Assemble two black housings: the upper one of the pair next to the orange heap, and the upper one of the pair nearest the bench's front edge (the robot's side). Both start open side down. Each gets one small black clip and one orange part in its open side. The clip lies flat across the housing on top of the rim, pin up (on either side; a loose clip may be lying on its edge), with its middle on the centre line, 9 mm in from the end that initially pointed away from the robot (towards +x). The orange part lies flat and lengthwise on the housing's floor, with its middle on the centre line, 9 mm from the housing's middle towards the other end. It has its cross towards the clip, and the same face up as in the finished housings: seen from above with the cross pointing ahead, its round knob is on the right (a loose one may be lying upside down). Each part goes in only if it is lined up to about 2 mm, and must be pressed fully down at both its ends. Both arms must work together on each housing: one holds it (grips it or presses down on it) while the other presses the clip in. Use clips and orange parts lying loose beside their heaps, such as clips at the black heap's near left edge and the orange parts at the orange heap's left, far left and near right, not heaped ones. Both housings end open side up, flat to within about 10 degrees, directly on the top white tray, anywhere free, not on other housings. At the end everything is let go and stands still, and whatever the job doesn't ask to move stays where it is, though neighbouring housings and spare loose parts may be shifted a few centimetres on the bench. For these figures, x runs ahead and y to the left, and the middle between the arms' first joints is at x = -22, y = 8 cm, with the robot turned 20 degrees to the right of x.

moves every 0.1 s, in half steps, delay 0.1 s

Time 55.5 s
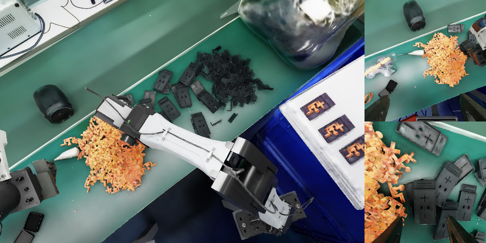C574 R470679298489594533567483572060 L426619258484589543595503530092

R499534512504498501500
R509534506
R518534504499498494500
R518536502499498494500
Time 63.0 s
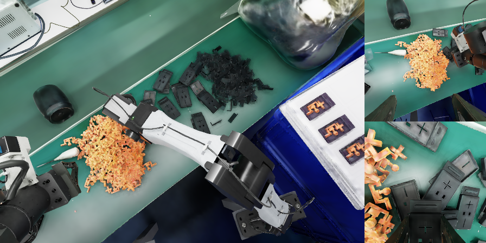C574 R474683302489594532567484572040 L439626259496583555591481536074

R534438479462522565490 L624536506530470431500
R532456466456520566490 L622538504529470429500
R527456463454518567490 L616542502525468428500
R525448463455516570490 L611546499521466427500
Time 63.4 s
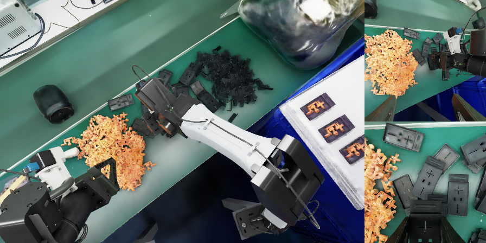C574 R483676302465591522578515561040 L460632262513567573578447535074

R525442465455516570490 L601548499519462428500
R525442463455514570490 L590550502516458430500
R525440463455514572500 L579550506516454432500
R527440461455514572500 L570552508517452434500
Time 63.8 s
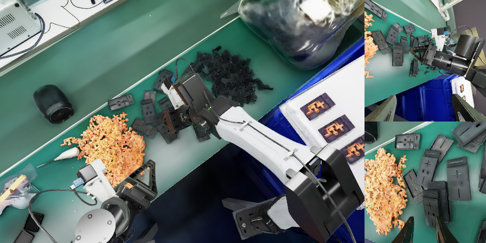C574 R491672300440579512575549545030 L483638262530546584551418526074

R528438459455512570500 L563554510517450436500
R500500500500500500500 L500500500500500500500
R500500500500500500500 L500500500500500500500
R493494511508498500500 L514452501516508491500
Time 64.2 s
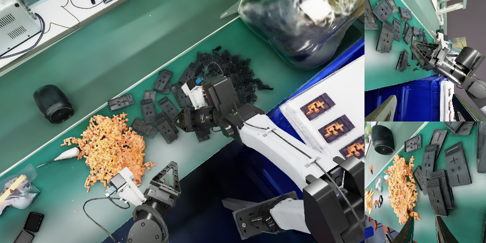C574 R497671297427568508567568529030 L493647263529538588532410529074

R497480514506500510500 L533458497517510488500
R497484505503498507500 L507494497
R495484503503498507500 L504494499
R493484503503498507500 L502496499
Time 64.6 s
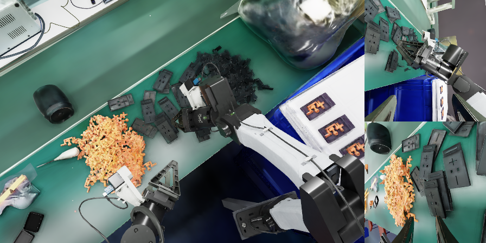C574 R497671298428569509568567530030 L495641263534530589529406521074

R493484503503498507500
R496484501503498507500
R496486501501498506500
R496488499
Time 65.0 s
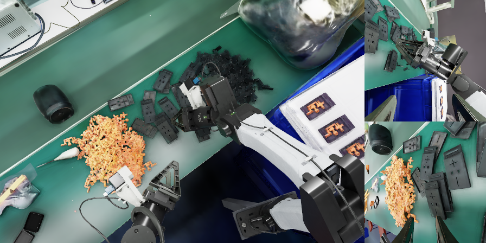C574 R497671298427568510567567531030 L496641263534530589528406520074

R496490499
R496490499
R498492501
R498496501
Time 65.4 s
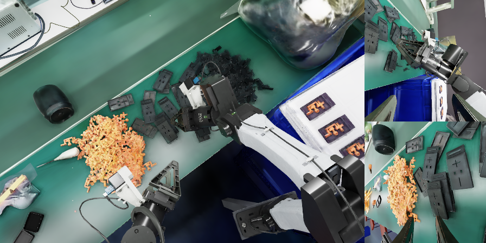C574 R497670298426567509566568531030 L496641263534529589528406520074

hold
hold
R496500499508500492529 L509506488502492490500
R490498498516498483529 L520510476504486481500
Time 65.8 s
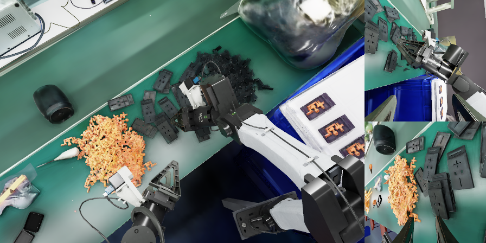C574 R497669298426567509566568532037 L496641263534529589528406520074

R488498497525496471514 L523518462507476471500
R486500499531496462500 L517520461509464463500
R482494508543496457500 L507520463509458463500
R482492514551496450500 L497526469506454466500
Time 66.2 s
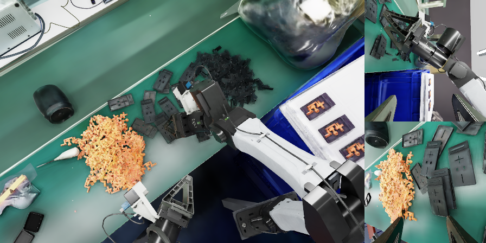C574 R494670294435575512572557539059 L506641254536517592510401514074

R486502515553496447500 L489524475504454472500
R489512520554498445500 L487520478503458476500
R495522521547500449500 L479514491503468486500
R499532522540502452500 L476510499502476492500
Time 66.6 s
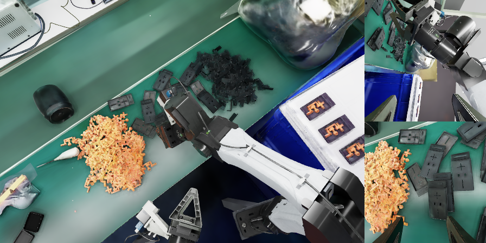C574 R489670292451583526579530554059 L509645249524509597492401511074

R504536519535504455500 L481504504500486498500
R502532517532504460500 L489504502500492500500
R504520519523504470500 L496504501
R506510520517504481500 L498504501
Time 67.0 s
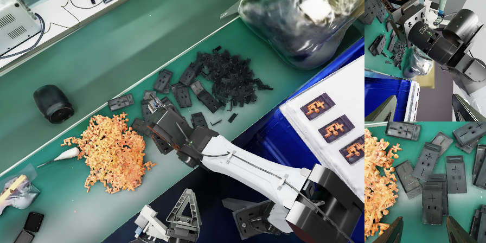C574 R488675292466586538581507558059 L507645249517508598488401510074

R506504520511504486500 L500504502
R501504513509502490500
R500504510506502491500
R498506510506500491500
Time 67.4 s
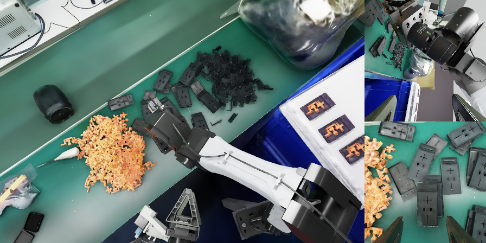C574 R489676293469586542582502557059 L507646249516508598489401510074

R501506506504500493500
R501504504503500495500
hold
hold
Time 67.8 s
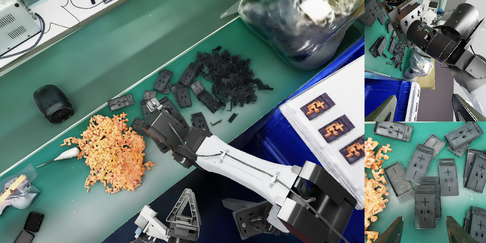C574 R489676294472586544582498557059 L507646249516508598489401510074

hold
hold
hold
R498522501497500495500
R495540503496502493500
